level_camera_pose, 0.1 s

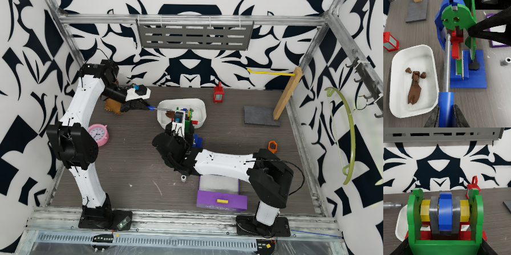R -32 678 488, 14 17 97, 99 0 -14, 59. L -174 655 548, 76 64 2, -14 20 -97, 15. Camera 925, 0 82 57, 100 0 0
R492670372514517597599500486059 L456664387576564502486520403015

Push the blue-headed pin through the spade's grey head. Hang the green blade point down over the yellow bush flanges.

R492670374513518598599501486019 L457664387577564502486520403000
